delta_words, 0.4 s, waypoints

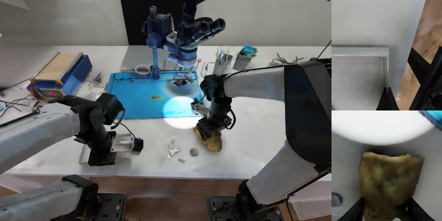R 167 521 330, 2 100 -1, 84 -1 54, 63. L -186 497 219, 0 100 -1, 9 -1 -100, 1. Camera 549, -1 75 66, 100 1 0

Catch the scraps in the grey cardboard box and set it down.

R left 22 up 2 away 3 cw 1 close 1 L right 57 up 4 near 14 tipaway 0 close 1
